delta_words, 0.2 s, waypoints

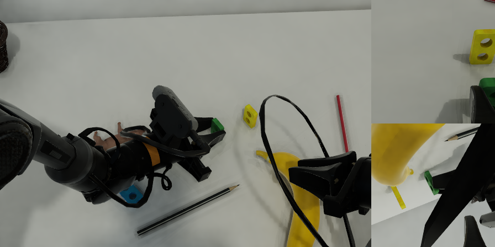R 142 469 216, -72 53 44, -68 -42 -60, 21. L 25 552 336, 77 37 52, 56 1 -83, 25. Camera 587, -3 84 54, 100 4 0

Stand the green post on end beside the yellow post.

R tipaway 0 open 1 L right 6 up 7 near 5 cw 1 tipright 1 close 25
